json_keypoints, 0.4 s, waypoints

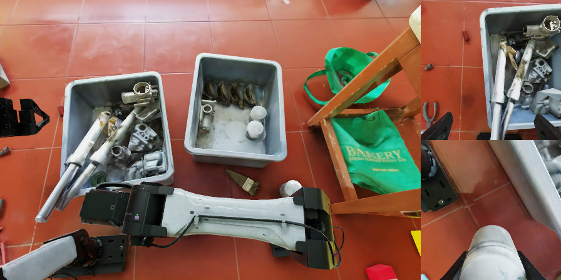R 83 127 148, 7 22 -97, 90 -44 -4, 56. L 272 357 310, 43 -1 -90, 3 -100 2, 95. Camera 40 -2 719, 38 -7 -92, -8 -100 5
{"right": {"points": [74.7, 101.1, 265.2, 48.5, 143.9, 149.7, 116.7, 110.4, 146.9]}, "left": {"points": [220.1, 357.5, 418.5, 273.5, 299.6, 311.3, 270.1, 414.1, 309.0]}}

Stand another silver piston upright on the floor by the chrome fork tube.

{"right": {"points": [64.2, 124.0, 190.8, 58.4, 154.6, 73.5, 89.9, 138.3, 73.1]}, "left": {"points": [220.0, 357.5, 418.5, 273.4, 299.5, 311.4, 270.0, 414.0, 309.0]}}
